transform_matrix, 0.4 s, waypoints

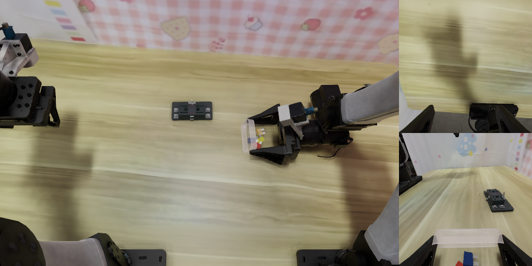R 272 -59 32, -2 99 -11, 100 1 -6, 76. L 237 347 190, 0 1 -100, 0 -100 -1, 76. Camera 43 61 622, 37 0 -93, 0 -100 0
right matrix: 0.062 0.998 -0.018 0.272 0.110 0.011 0.994 -0.059 0.992 -0.064 -0.110 0.032; gripper: 0.076
left matrix: 1.000 0.004 -0.001 0.237 0.004 -1.000 0.007 0.347 -0.001 -0.007 -1.000 0.190; gripper: 0.076

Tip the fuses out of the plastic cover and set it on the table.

right matrix: 0.012 1.000 -0.006 0.284 0.143 0.004 0.990 -0.061 0.990 -0.013 -0.143 0.042; gripper: 0.070
left matrix: 1.000 0.009 -0.007 0.237 0.009 -1.000 -0.001 0.347 -0.007 0.001 -1.000 0.190
